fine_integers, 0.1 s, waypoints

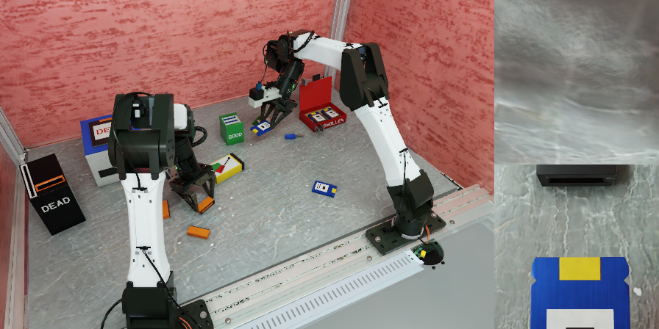R 435 -144 102, -12 49 -86, 97 25 0, 42. L 291 121 15, -31 -16 -94, 45 -89 0, 58. Camera -322 261 701, 68 -30 -67, -41 -91 -1
43525,-14384,10193,-16459,-21265,-4530,4170,29086,12123,1522,29285,6956,-5236,5820

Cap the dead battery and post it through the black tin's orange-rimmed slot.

43537,-14380,10131,-16468,-21248,-4520,3501,29097,12148,1514,29296,6985,-5240,3991
